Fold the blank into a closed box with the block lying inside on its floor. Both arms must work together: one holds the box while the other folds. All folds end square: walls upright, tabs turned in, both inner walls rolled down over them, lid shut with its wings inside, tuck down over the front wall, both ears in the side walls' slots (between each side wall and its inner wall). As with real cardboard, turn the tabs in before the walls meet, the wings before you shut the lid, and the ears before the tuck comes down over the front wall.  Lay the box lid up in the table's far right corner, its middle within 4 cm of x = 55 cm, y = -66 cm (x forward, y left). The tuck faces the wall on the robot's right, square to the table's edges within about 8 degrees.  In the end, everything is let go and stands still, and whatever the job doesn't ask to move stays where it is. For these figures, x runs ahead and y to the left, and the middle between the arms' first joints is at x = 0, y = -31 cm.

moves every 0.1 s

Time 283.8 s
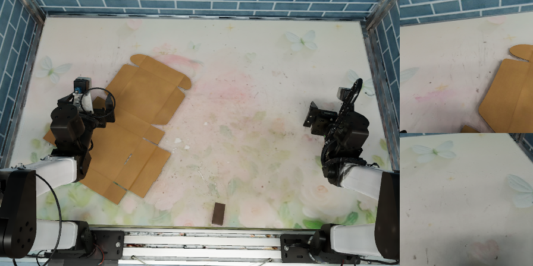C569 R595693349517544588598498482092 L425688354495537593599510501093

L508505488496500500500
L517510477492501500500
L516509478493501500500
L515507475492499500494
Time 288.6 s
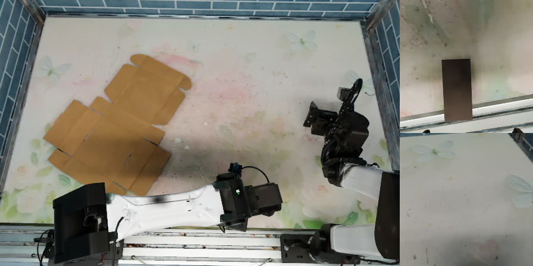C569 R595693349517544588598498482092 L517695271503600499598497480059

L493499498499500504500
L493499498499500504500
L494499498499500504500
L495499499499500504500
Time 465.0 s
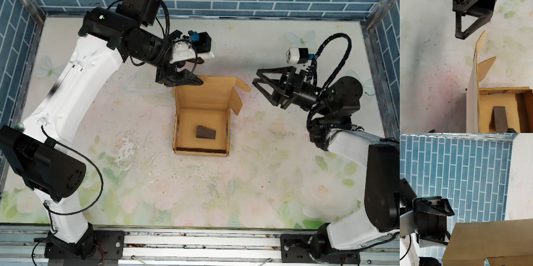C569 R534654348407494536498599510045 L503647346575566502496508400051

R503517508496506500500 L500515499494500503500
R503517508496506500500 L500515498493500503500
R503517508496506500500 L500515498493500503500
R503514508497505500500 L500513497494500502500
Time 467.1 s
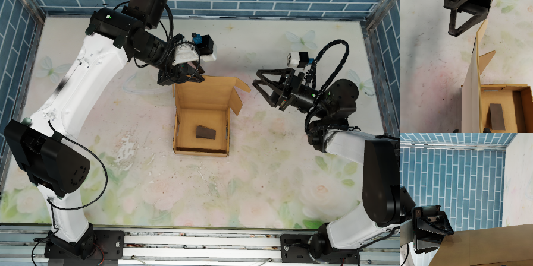C569 R535658351409496542498600506045 L503651346574568499496503400012

R482499506501503501500 L499498497505500500483
R478499506501508501500 L499495497505500500495
R482498507501513502500 L499494497504500500500
R490499508501520503500 L498494497504500499500
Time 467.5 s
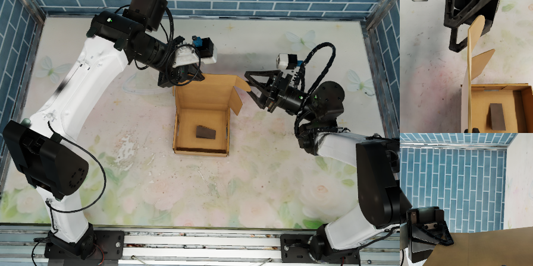C569 R528660350411496545498600505045 L503652345574568499496504400002

R496496507501526504500 L498494497503500500500
R500490506503529504500 L498494497503500500498
R504485505505531505500 L499494497
R509486506505532505500 L499494497
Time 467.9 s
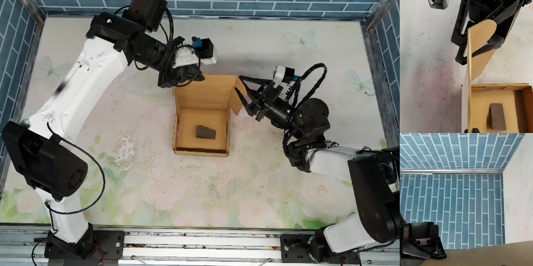C569 R524661348423495564497600505045 L503652345574568500496505400002

R512488506505532505500 L498494497
R513489506504532505500 L498494497
R512488505504533505500 L499494498
R516488504504533505500 L499494498
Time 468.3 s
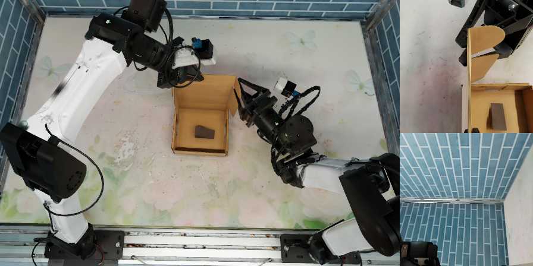C569 R523661347442493581497600507045 L503652345573568501496506400002

R521488503504533506500 L500495499
R518489503504527505500 L500496499
R512490502503521504500 L501496499
R506493502502515503500 L501497499
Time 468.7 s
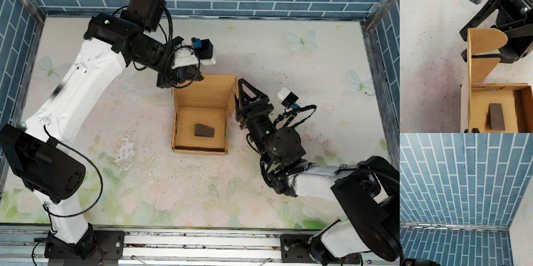C569 R525659347461489591496599510045 L503651345573568502496507400002

R502497502501512502500 L501498499
R499498502501509502500 L501498499
R496499502501508501500 L501498499
R494498502501507501500
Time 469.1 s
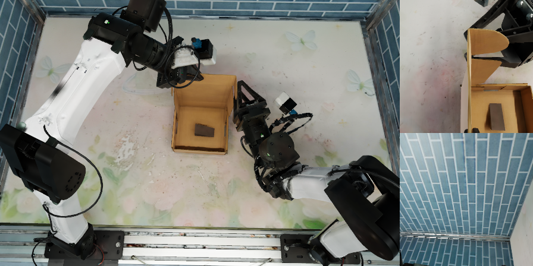C569 R524660346468489594496599511045 L503651345573568502496507400002

R494496503502506501500
R497496503501504501500
R499496504501503501500
R499496504
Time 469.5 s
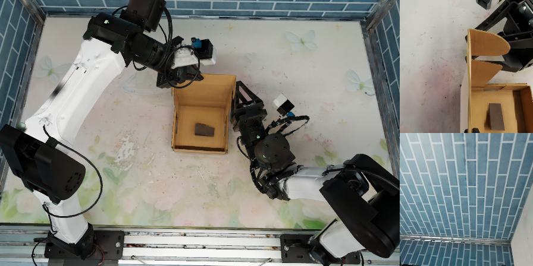C569 R524660345470488595496599511045 L503651345573568502496507400002

R498496504
R498496504
R498498503
R498501501
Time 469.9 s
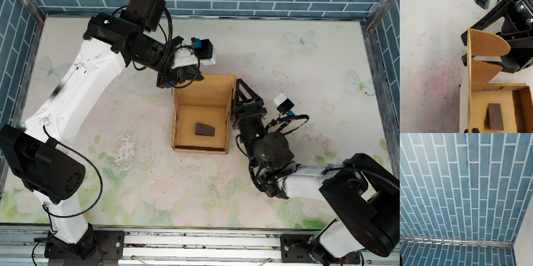C569 R524659346472487595495599512045 L503651345573568501496507400002

hold
hold
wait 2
R509500499
R519500498
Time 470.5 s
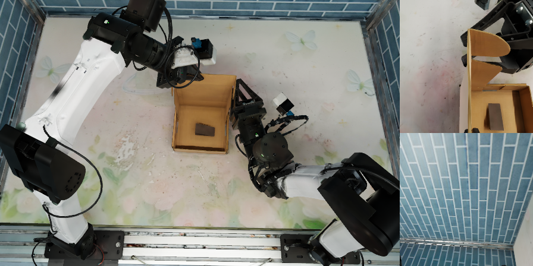C569 R524659346473487595496599512045 L503651345573568501496507400002

R524500499501498498500
R527500499502497497500 L500500501
R516497499506491493494 L501501500505499500498
R506497497508486489494 L501501498510499500498
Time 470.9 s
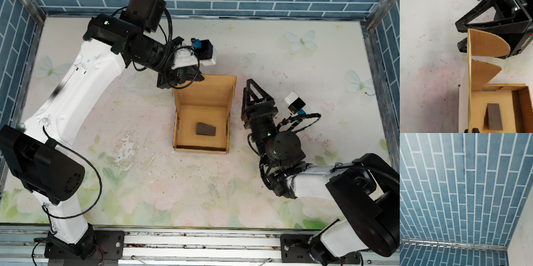C569 R531661348472488595499599512043 L503651344574567501495507400002

R499499497510483485493 L502502492517499500498
R496503496511481482500 L503502491523499500498
R496509497511480480494 L502506490528498501498
R497513497511479479500 L501508491531497500498
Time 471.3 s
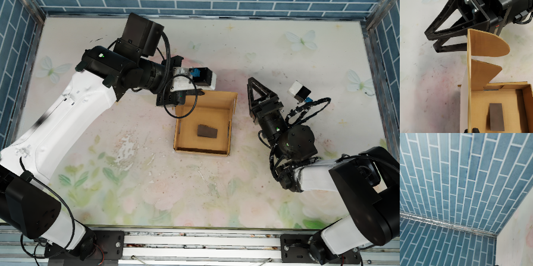C569 R532662350455486588513597523034 L503652334575565511492525404002

R497513498511479479494 L501512493532496500498
R496511498512478480500 L500512495533495500498
R494508499513478480494 L500513497534494500498
R495508499514478480500 L499514498534494500498
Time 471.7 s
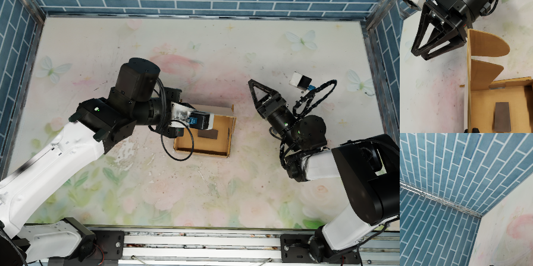C569 R534666352438489578527590534027 L503657324577558526491551414002

R495510498513478480494 L499516499533493500498
R496514499512478480500 L499516501533493500498
R495517499510479479494 L498517502533492499498
R494520500509479479500 L497518503533492499498
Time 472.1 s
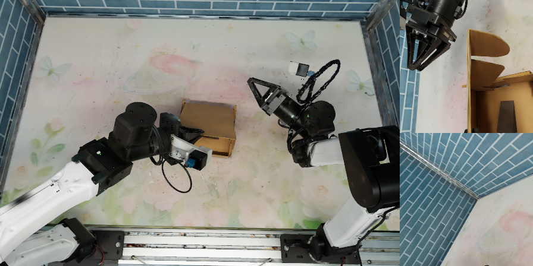C569 R533667355423492564535578552020 L504665315579547539491572432002

R492523500508480479500 L495517505530491499498
R492527501507480479500 L494515506527490499498
R490529500506481479500 L493511509520490499514
R489530500506481479500 L493509511514489500510
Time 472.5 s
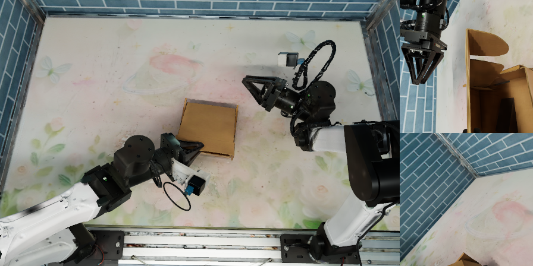C569 R530671357413503549539563567019 L503672311580537547492585448008

R488529498506482479494 L493505513509490500519
R488531497505482479494 L494505512506491500511
R488531494504482479494 L488506501504492500507
R487531493504482479500 L483506490502493501500
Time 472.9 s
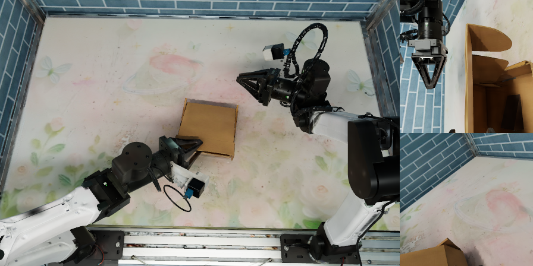C569 R526675361408517536540545580012 L502672310580532551494588453023

R485530490503481479500 L480502487499492500500
R485530488503481479500 L481498490497490500500
R486529487502481479500 L484506499488487499500
R488528487502482479500 L486515504479484498500
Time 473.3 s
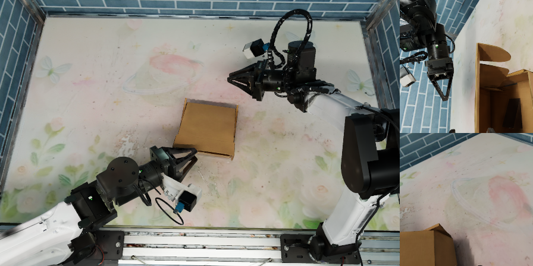C569 R520678362408533523532528590012 L499666303581528551500588452023

R489528488502483478500 L488518509474482497500
R490527489502484478500 L491512511472481495500
R491527490502484478495 L493502512473481492495
R491526490502484477495 L494499513474481491495
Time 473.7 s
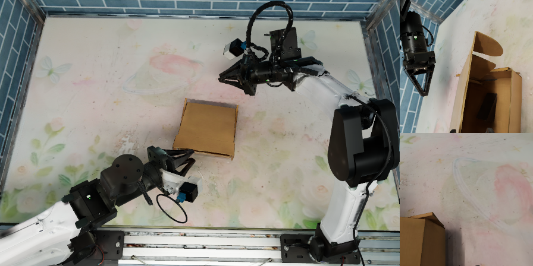C569 R514682364414549512521512597006 L498668304577537552510573432020

R492526490502485477500 L493501512473481491495
R493525489502485477500 L493502512473481491500
R494524488501485478495 L493502512473481491500
R494523489500486478495 L493502513473481491500
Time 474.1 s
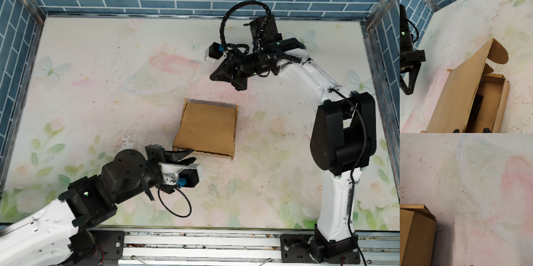C569 R508685366424564506506499600000 L498666304576542550524553419017

R487525489497491484500 L493503513472481492500
R479526489494495489500 L493504514472482492500
R475530486492499493500 L493504513472482492494
R473531486492501495500 L493505513472482492494
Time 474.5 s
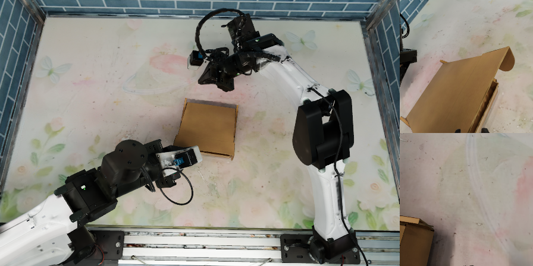C569 R500692365430572501497496600000 L498665305574547547538528412013

R476529486493502497500 L494505512472482492495
R478527487494504498500 L494504513473482492500
R489523489494504498500 L495504513473482492500
R499519489493504498500 L495504513473483492500
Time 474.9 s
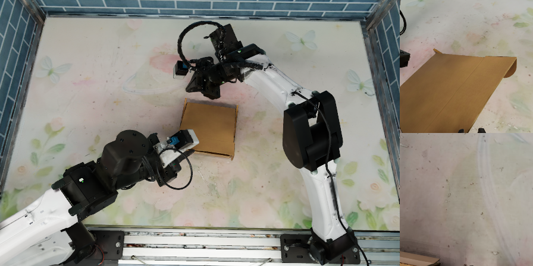C569 R491697362431573500496496600000 L497663306574552543550502413010

R505514492493504499500 L495504514473483491500
R508512493493504499500 L495504514473483491500
R507508493493504499500 L495504514473483492500
R507505494494504499500 L496504515473483492500
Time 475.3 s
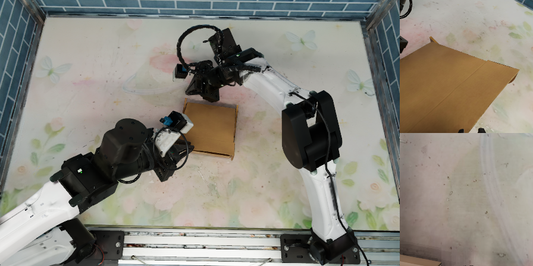C569 R491699361431573500497497600000 L497663307574555538558476422010

R507504494494503499500 L496504516473483492500
R507503493494503499500 L496506516473483492500
R507502493494503499500 L496507516473483492500
R506501494495503499500 L496507517473484492500
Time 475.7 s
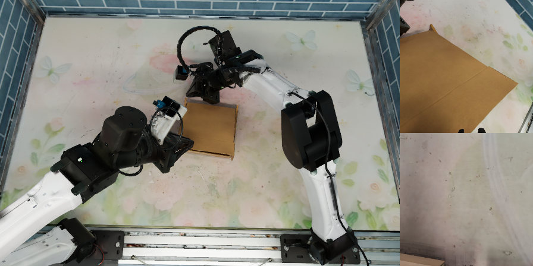C569 R492701360432573499498500600000 L497662309576557532562452438010

R504497496496502500500 L496507518473484492500
R502494498 L496506518473484492500
R501493498 L496507517474484492495
R501492499 L496507517474484491500
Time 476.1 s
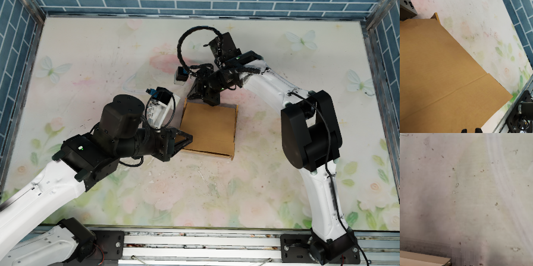C569 R493702359433574498500503600000 L497662312578557526563433460004

R500493500 L497507517474484492500
R500494500 L497506517473484492500
R500497500 L497506518478486493496
L495507518481487495500
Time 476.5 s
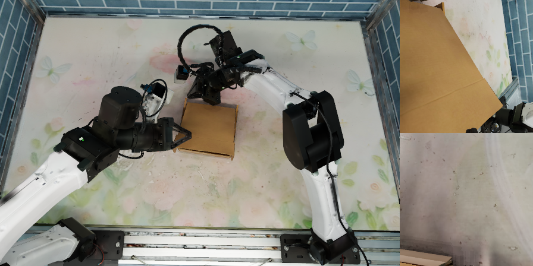C569 R493700359432574498500502600000 L496663314580556522559422482000

L494509518484489497500
L495508518489491498500
L496507516493493500500
L497506514496494501500
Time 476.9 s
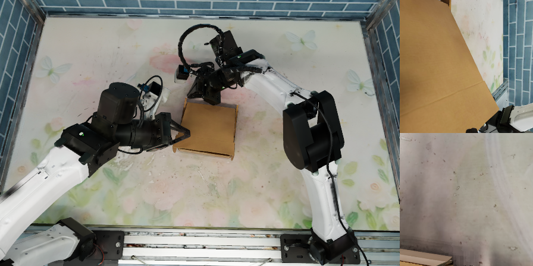C569 R493700359432573498500503600000 L496663315582555519556418495000

L497506514498494502500
L497506515499494502500
L496506515499494503500
L496505514500495503500
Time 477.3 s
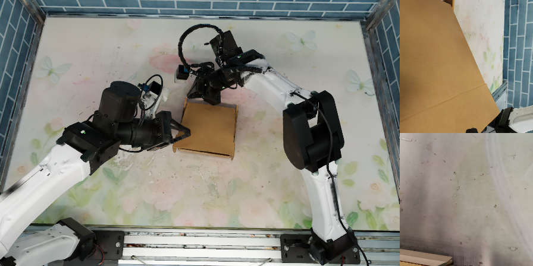C569 R493700359432573498500503600000 L496664316581555518556417498000

L497503510501496502500
L498502506501497501500
L499502503
L499502501
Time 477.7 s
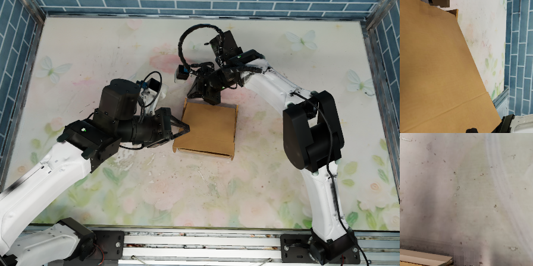C569 R493700359432573498500503600000 L495664318580556522557418499000

L499502500
L499502499
L500502498
L500502498
L500502498
L500502498
L500502498
L500502498
L496500489502497501500
L492497480505493501500
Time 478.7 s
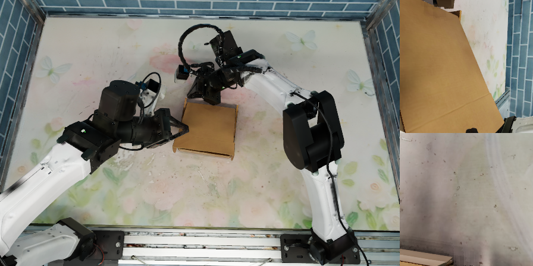C569 R493700359432573498500503600000 L495665318579556523558418500000

L488494468510488502500
L488489463514484501500
L490490473512484501500
L496501484512480501500
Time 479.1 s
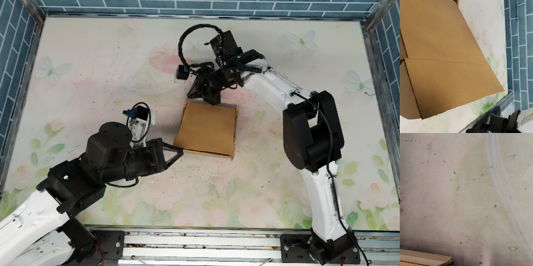C569 R493700359432573498500503600000 L492664304577553535558419495000

L503511490513476502500
L508522488513475503500
L511519490514474501500
L505506503513476498500
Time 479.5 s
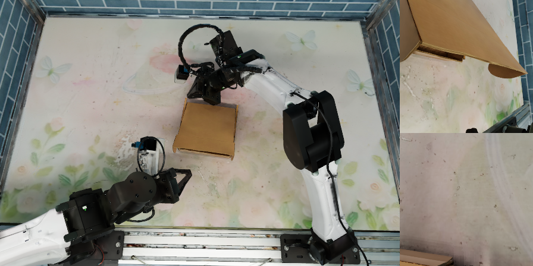C569 R493700359432573498500503600000 L497673293568553551564424494000

L511503511511478496500
L517501514510481495500
L520501510508486496500
L516503504507490495500
